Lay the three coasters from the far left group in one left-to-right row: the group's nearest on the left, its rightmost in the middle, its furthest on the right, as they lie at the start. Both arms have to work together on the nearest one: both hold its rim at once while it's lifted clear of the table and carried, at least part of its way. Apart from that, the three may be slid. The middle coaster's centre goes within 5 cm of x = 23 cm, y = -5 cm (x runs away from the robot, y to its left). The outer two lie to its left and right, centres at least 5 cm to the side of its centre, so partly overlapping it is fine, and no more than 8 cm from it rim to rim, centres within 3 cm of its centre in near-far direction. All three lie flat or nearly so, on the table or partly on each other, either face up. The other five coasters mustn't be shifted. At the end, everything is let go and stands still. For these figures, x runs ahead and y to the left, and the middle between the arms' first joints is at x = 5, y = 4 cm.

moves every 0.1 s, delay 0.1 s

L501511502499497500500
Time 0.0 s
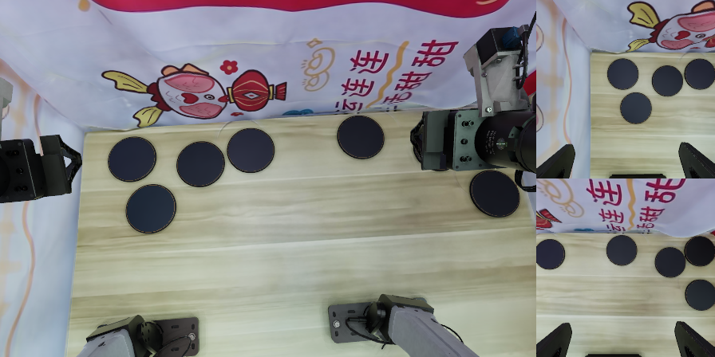C574 R560599293496589546600501508092 L423601283498589545600498509092

L503522504497494500500
L502531506495491499500
L499532508494489499500
L497533509493487498500
L496536511492487498500
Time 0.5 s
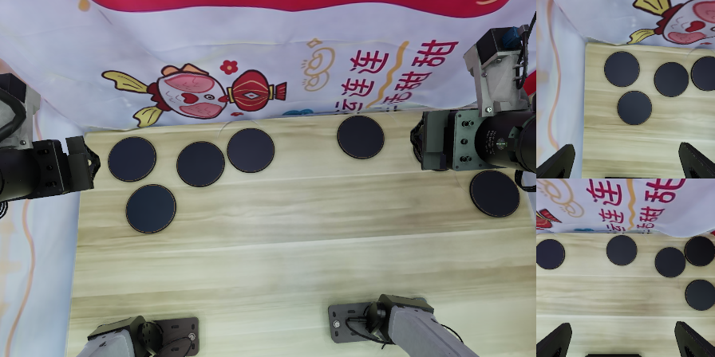C574 R560599293496589546600501508092 L425612285497592539599497516092

L497541512491486498500
L497542511492485498500
L498542510492484498500
L498528506495487498500
L500529505494487499500
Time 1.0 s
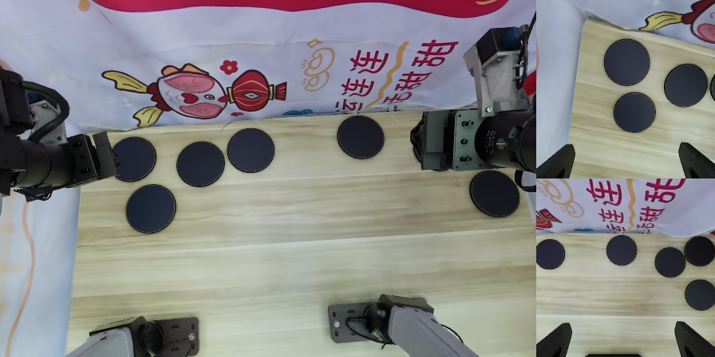C574 R560599293496589546600501508092 L424629289495596527595496531092

L501532505495486499500
L502542505493485498500
L501532502494488498500
L503531500494487499500
L504530500495487499500
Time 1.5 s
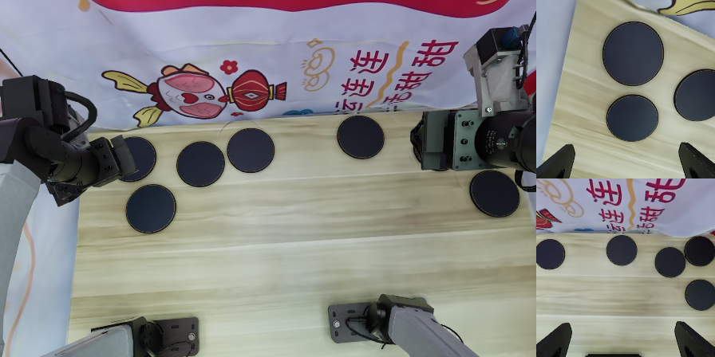C574 R560599293496589546600501508092 L425643291494598518589497546092

L505534498493487499500
L504531497493488499500
L504525498496488499500
L504520498498489499500
L503516497498490499500
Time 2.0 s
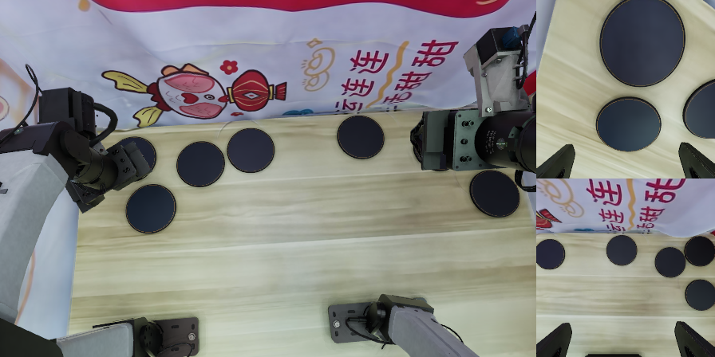C574 R560599293496589546600501508092 L427654290495599510582499557092

L503512498498492499500
L503510499499495500500
L503510500
L504510499
L503510498
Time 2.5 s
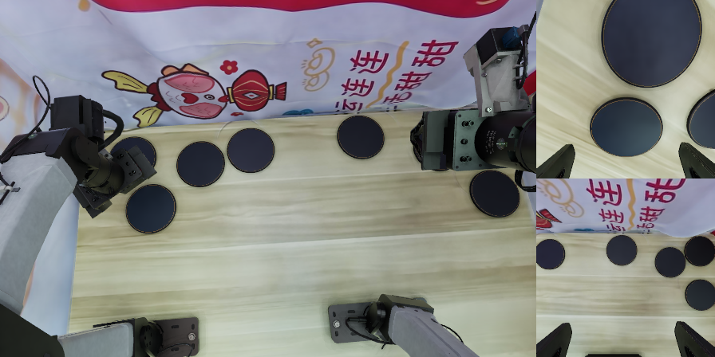C574 R560599293496589546600501508092 L428658289495600508578499563092

L503510498
L502508499
L502505500
L501503501
L501503501
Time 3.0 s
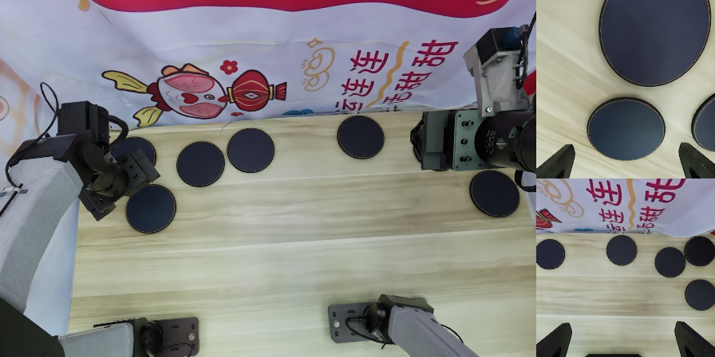C574 R560599293496589546600501508092 L429661288495600508578499563092

L501503501
L501503501
L500502500
hold
hold
hold
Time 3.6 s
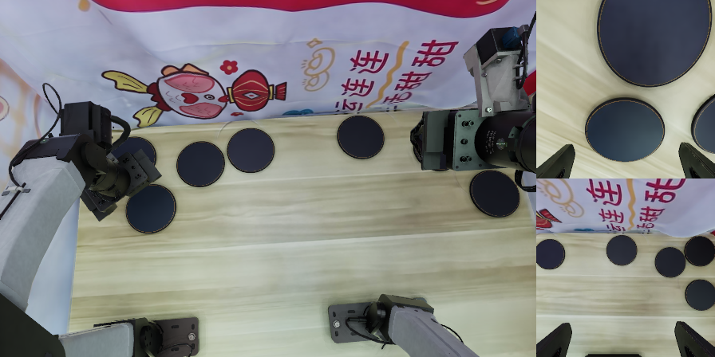C574 R560599293496589546600501508092 L429661288495600508577499563092

hold
hold
L494509507
L489517512500499500500
L489516509
L490515505
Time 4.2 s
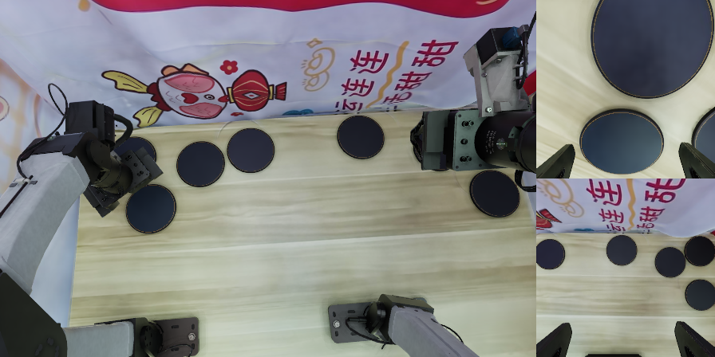C574 R560599293496589546600501508092 L428665290494600508577500564092

L491512505
L492514503
L494511499
L495509498
L496508499
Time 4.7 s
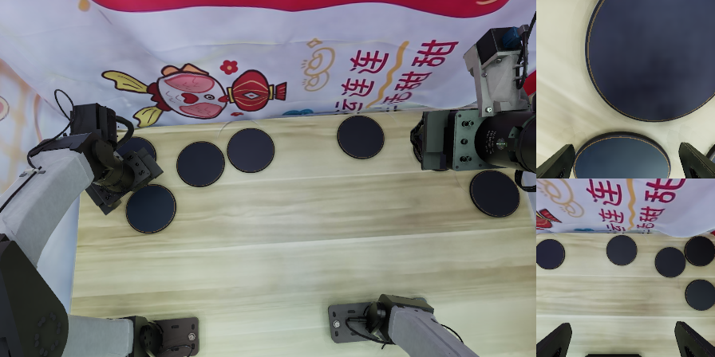C574 R560599293496589546600501508092 L426671292494600508576500564092

L496508499
L496508498
L496508498
L496508498
L496507498
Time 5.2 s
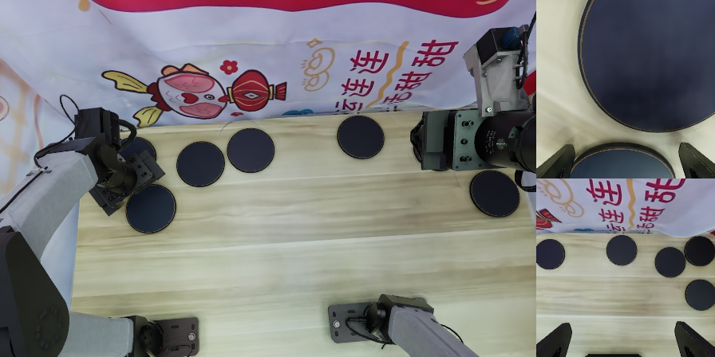C574 R560599293496589546600501508092 L426675292494599508577499564092

L496504498
L496504498
L496504498
L496504498
L496504498
L496504498
L497504498
L497504498
L497504498
L497504498
L497503498
L497503498
L497503498
L504498497501501499500
L511494495502503500500
L515494490502503500500
L516495485
L516495484
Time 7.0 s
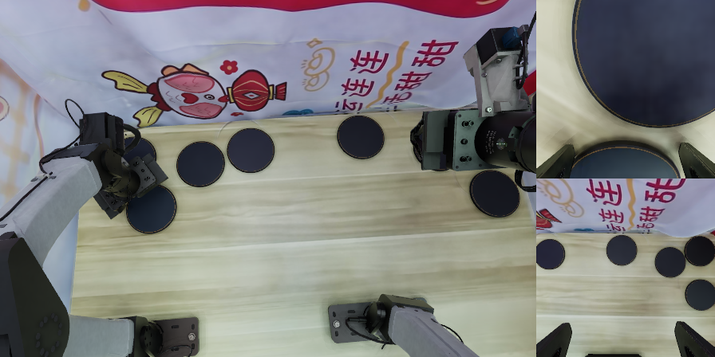C574 R560599293496589546600501508092 L428675290493599509578500563092

L518495483
L521496481
L523496478
L524497475
L526497473
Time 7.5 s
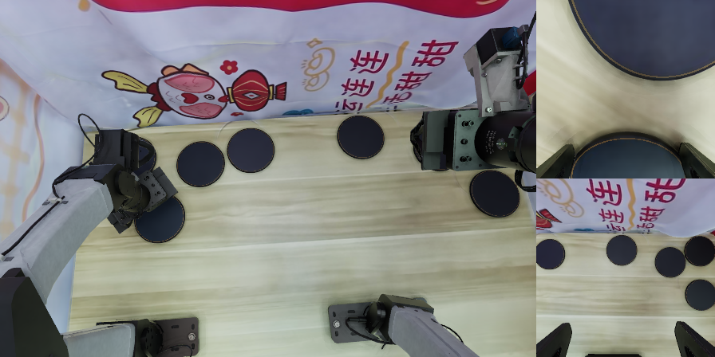C574 R560599293496589546600501508092 L433675283491599510579501561093

L522497478501498498500
L517497482500498497500
L506491494501496497500
L498484503502495497500
L496473508502496497500
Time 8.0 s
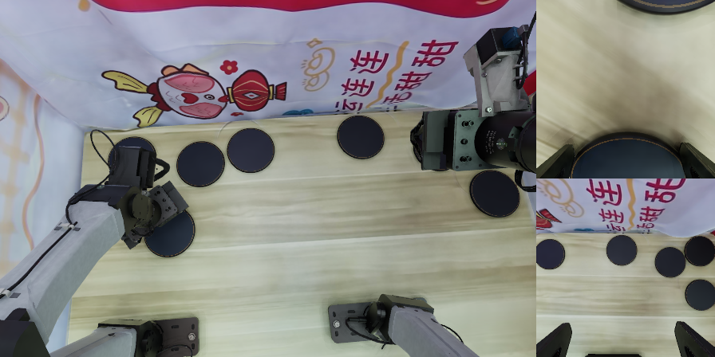C574 R560599293496589546600501508092 L439675276491599510578501562093

L495463513503498497500
L498457516505499497500
L501457512504500497500
L502468510504500497500
L502478512506500497500
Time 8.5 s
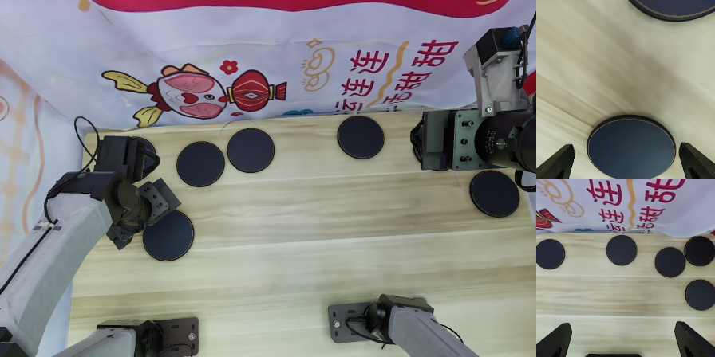C574 R560599293496589546600501508092 L437665275491600503576505564093

L502483511506500497500
L502484510506500497500
L502484510506501497500
L502484510506501498500
L502487508505501498500
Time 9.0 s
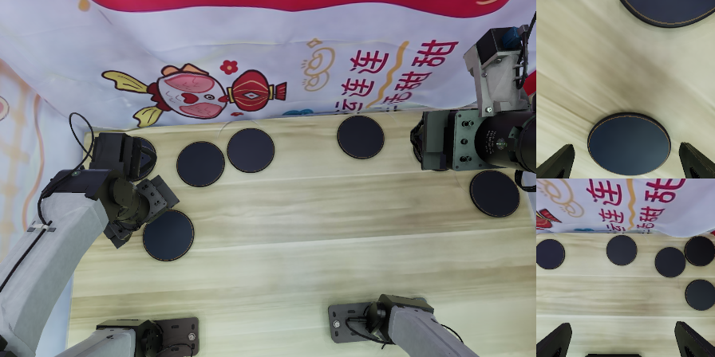C574 R560599293496589546600501508092 L437664276492600505576502565093

L502492505
L501497502
hold
hold
hold
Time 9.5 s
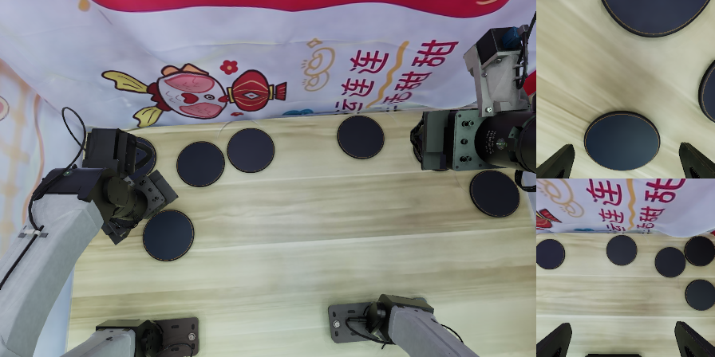C574 R560599293496589546600501508092 L438661277494599509577499564093

hold
L504498486499500502500
L508497472498500504500
L509492488500497506500
L508493507500494507500
L505493526501491508500
L502493526502492507500
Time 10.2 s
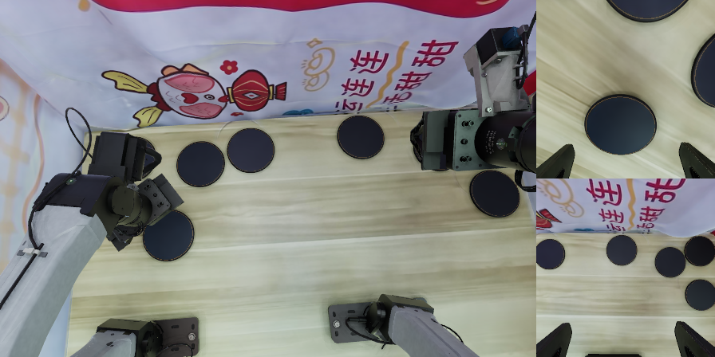C574 R560599293496589546600501508092 L442657276492599510577500564093

L501497527503492507500
L500501528503492507500
L501503534503492507500
L501503537504492507500
L502503542505492507500
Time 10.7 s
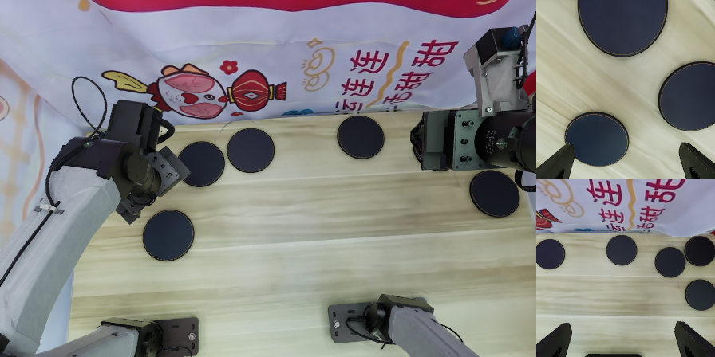C574 R560599293496589546600501508092 L444654289487598514572500570093

L503505543505492508500
L504507544505491508500
L502507530503493507500
L503510528503493507500
L505511529503493507500
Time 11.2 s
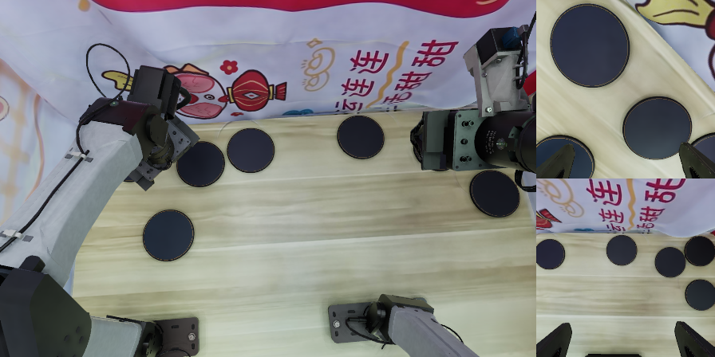C574 R560599293496589546600501508092 L446654304481596518567499575093

L507513531503493507500
L506514526503493507500
L504511520503494506500
L506513515504492506500
L510516514504491505500
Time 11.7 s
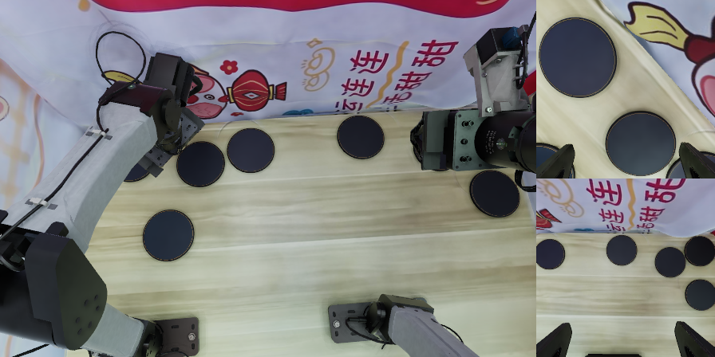C574 R560599293496589546600501508092 L447656311475595519561500579093

L512517514504493505500
L515519512503496504500
L517521509502497504500
L519523507502498504500
L521524505502499504500
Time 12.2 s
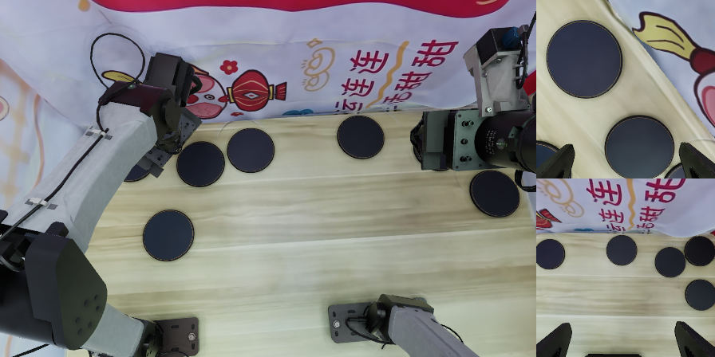C574 R560599293496589546600501508092 L446655311473594519555499583093

L522526502501501504500
L500500500500500500500
L500500500500500500500
L500496507
L501496507
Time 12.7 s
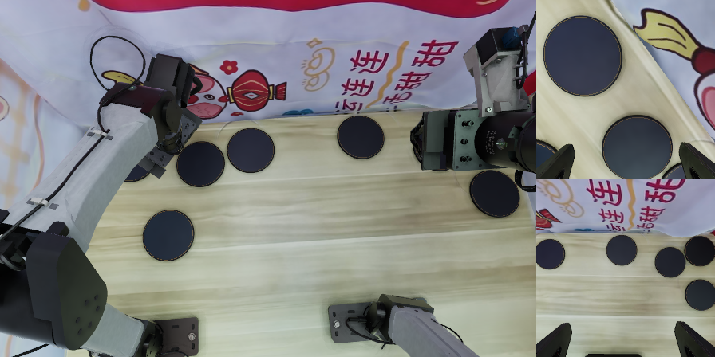C574 R560599293496589546600501508092 L446655311474595519554498584093

L501498505
L501499506
L501499506
L504505508503502503500
L507511509504503506500
L505511509504502506500
L507514509503503507500
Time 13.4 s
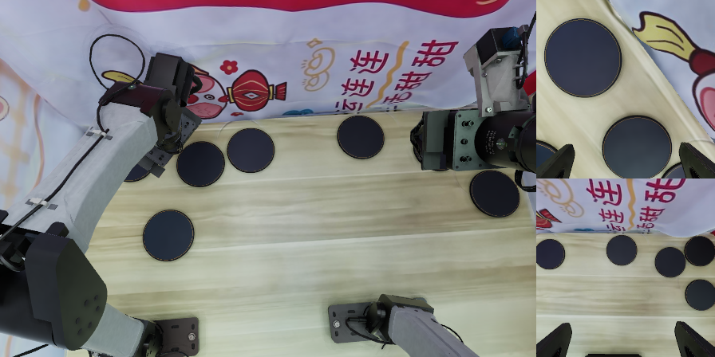C574 R560599293496589546600501508092 L446655312473594520554498584093

L510518508502504508500
L512520509502505508500
L515523508502506508500
L500500500500500500500
L500500500500500500500
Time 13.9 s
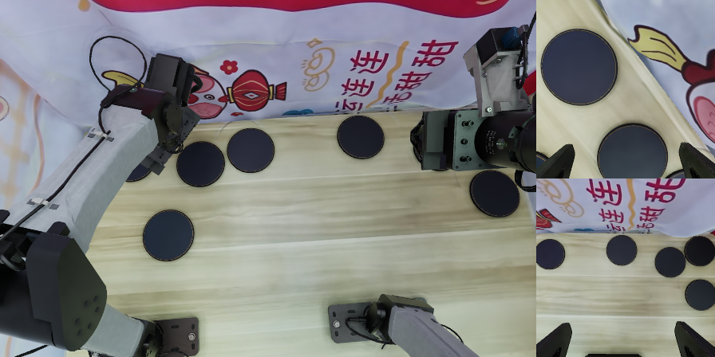C574 R560599293496589546600501508092 L445656314470592525554495584093

hold
L503501502
L502500502
L502500502
L506505498500502502500
L510509495500504503500
L510513492499505504500
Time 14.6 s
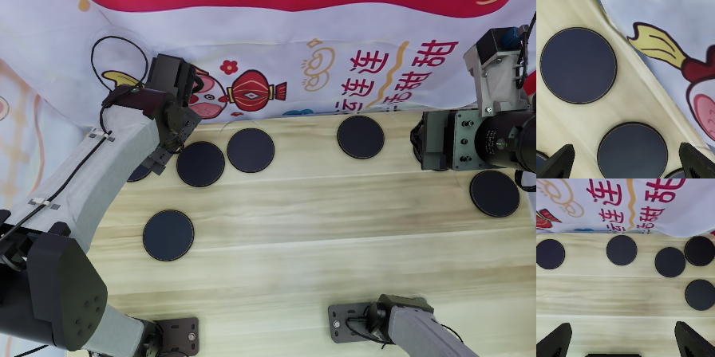C574 R560599293496589546600501508092 L445656314471593524554496584093

L511514490499505505500
L508515488498505506500
L501516487498503507500
L498515488499503507500
L494511490499501507500
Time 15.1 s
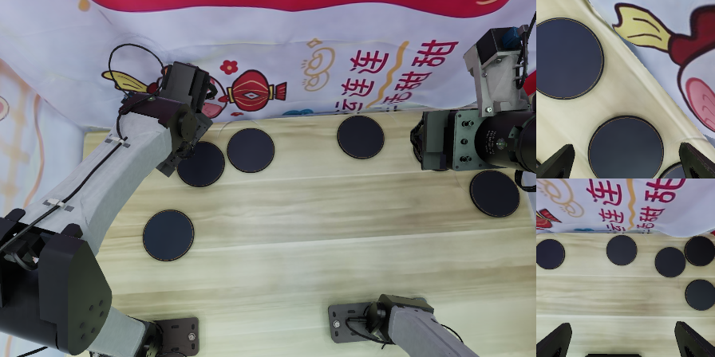C574 R560599293496589546600501508092 L450658314471592528559494580093

L491507491499500506500
L489504494500499506500
L489505493499499505500
L491505491499499505500
L493506491498499504500
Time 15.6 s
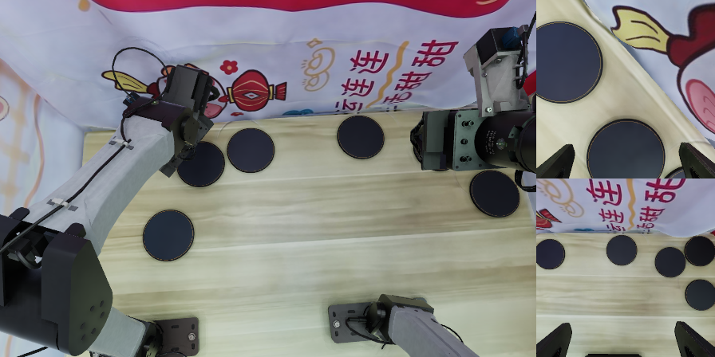C574 R560599293496589546600501508092 L450659314469590530560494580093

L493506491498499504500
L493506491498499504500
L493506491498499504500
L494505492499499503500
L496503495
L498500498
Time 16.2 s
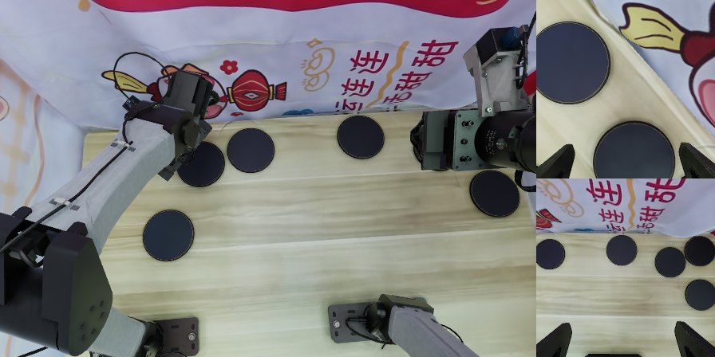C574 R560599293496589546600501508092 L448661312466590528560498580093

L500498500
L500498500
hold
hold
hold
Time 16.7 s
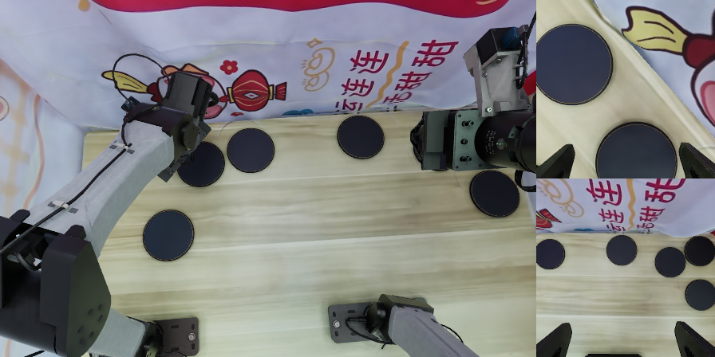C574 R560599293496589546600501508092 L448660312466590528560497580093

hold
L501514502497500501500
L501525503496501501500
L501527502495500501500
L500533500493500502500
L500534501494501502500
L500530501495501502500
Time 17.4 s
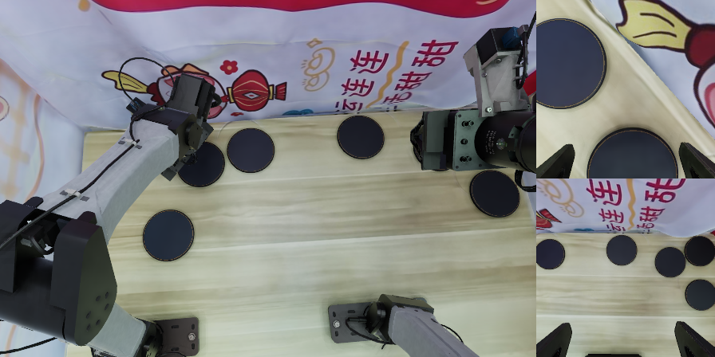C574 R560599293496589546600501508092 L448666315466589529559497580093

L499528498494501502500
L499526498494501502500
L499525499495501502500
L500519500496501502500
L500513501498501501500
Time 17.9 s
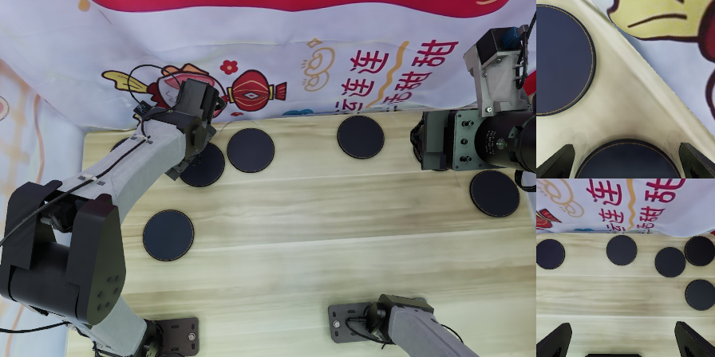C574 R560599293496589546600501508092 L449671316465590528559498580093

L499514501
L499517499497501501500
L499519496496501502500
L499518495495501502500
L498517495495501502500
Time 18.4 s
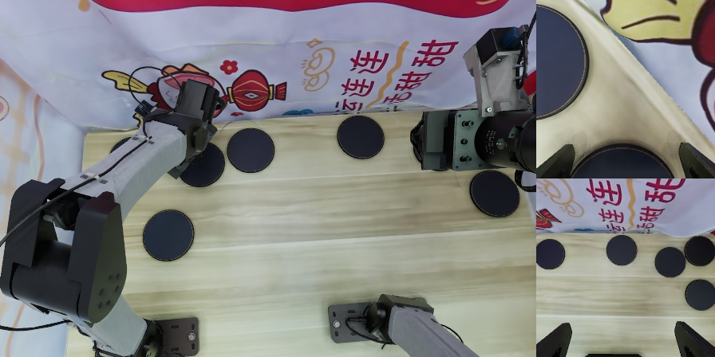C574 R560599293496589546600501508092 L449671317466589530559496580093

L498515495495501502500
L498515496495501502500
L498514496495501502500
L499515496495501502500
L499511497496501501500
L500505498
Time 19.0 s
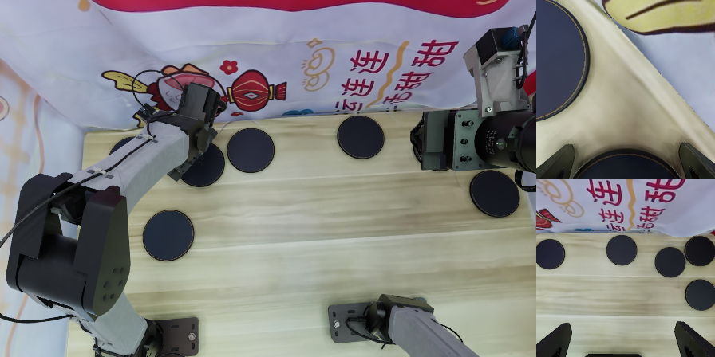C574 R560599293496589546600501508092 L448674316464589528560499580093

L501505499
L501505499
L501505499
L502504499
L502504499
L502504499
L502504499
L502504499
L502504499
L502504499
L506499494
L510494489499500497500
L513495485498500495500
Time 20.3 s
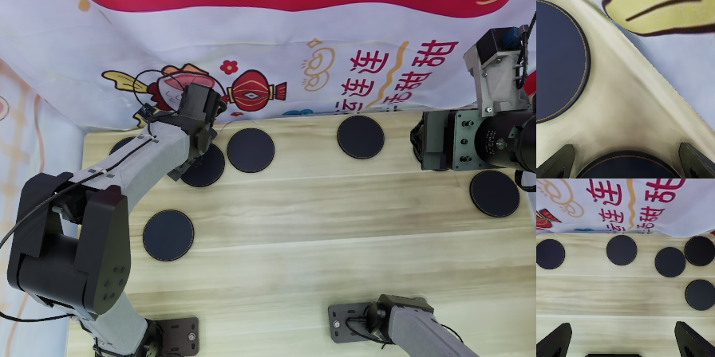C574 R560599293496589546600501508092 L448674316463589528560500580093

L517496479496502492500
L511496475495501489500
L505496472494500487500
L508496469492501485500
L513497466491502484500
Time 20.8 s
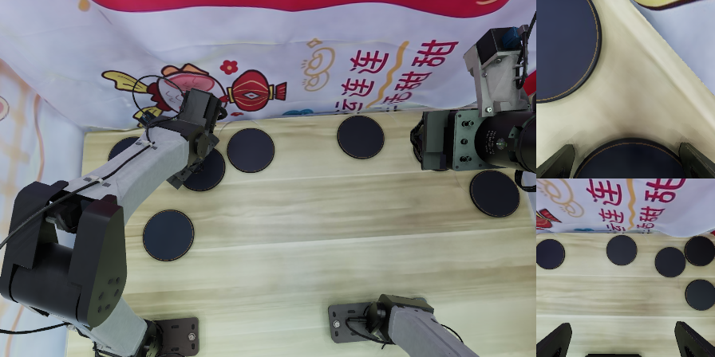C574 R560599293496589546600501508092 L450674310469592523560500580093

L524496464491504484500
L533496463491506484500
L530496470493505487500
L533496470495503488500
L534496469495500488500
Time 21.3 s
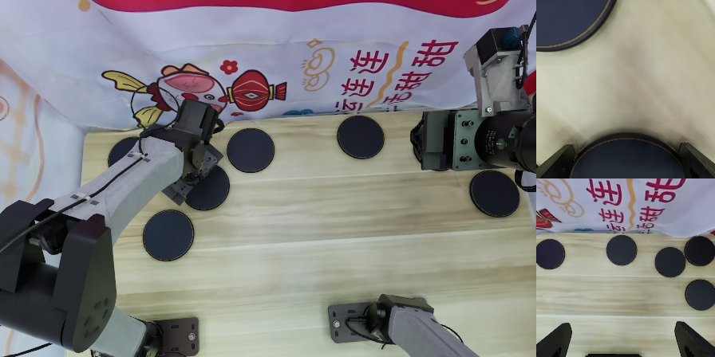C574 R560599293496589546600501508092 L456674300481597514562501578093

L538496465495497488500
L539497465495495488500
L541496466496494489500
L540496467496494491500
L541499467496494492500
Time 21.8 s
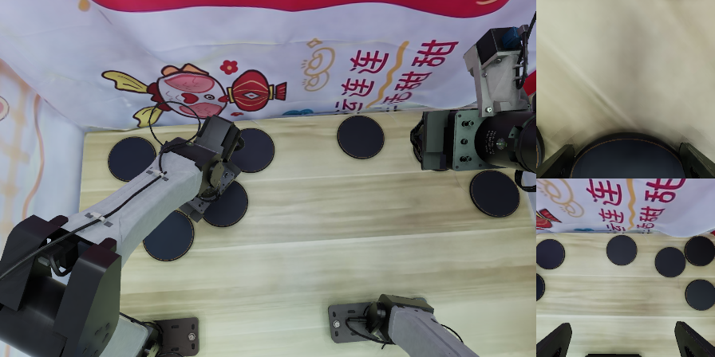C574 R560599293496589546600501508092 L467675290488599509561501579093

L539502468496495494500
L542500473497495494500
L545499477498496494500
L500500500500500500500
L500500500
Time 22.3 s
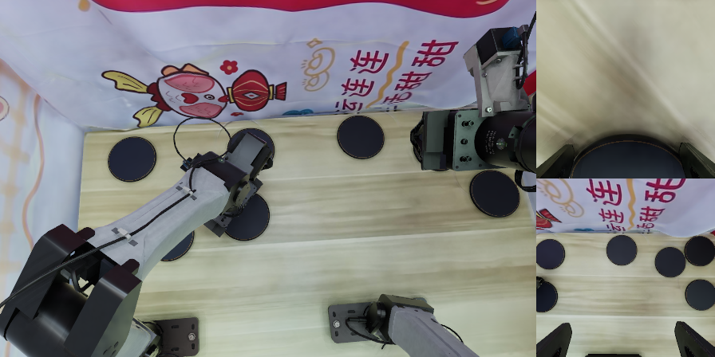C574 R560599293496589546600501508092 L478675283490599508562500579093

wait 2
L505499498501499500500
L510499496502499499500
L517497495501498498500
L525496492500499497500
L533496488499498495500
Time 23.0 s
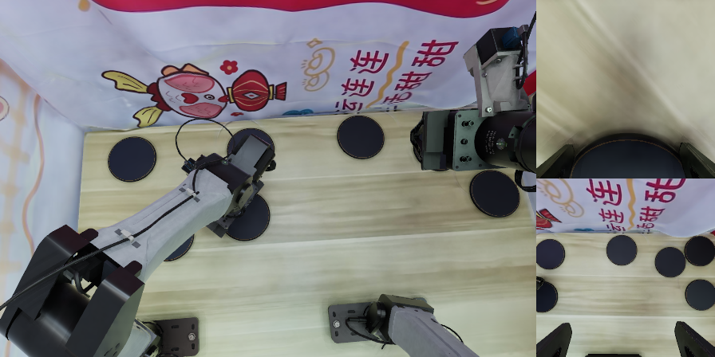C574 R560599293496589546600501508092 L479675283488599509561500579093

L537496484497497494500
L540496482497496494500
L540496481497495494500
L540496481498495494500
L540496481498496494500
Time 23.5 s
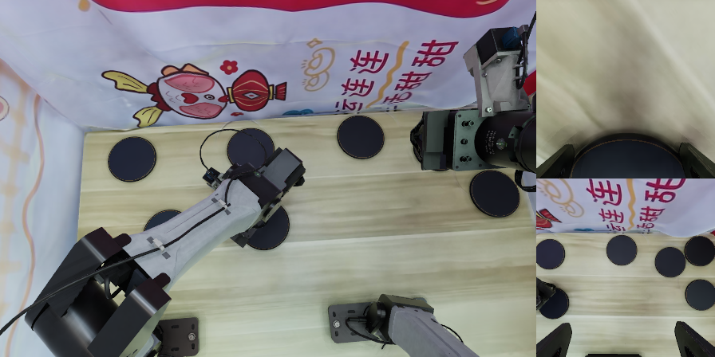C574 R560599293496589546600501508092 L491675277489599508560500580093

L539496481498496495500
L541496481498497495500
L542496480498497495500
L541496481498497495500
L538496481497497495500
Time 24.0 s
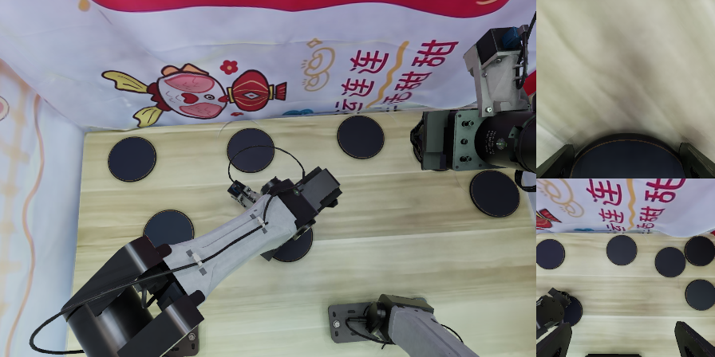C574 R560599293496589546600501508092 L503675272488599508560500580093

L536496482497497495500
L530496484497497495500
L524496487497498495500
L512487497498496494500
L505479505499495493500
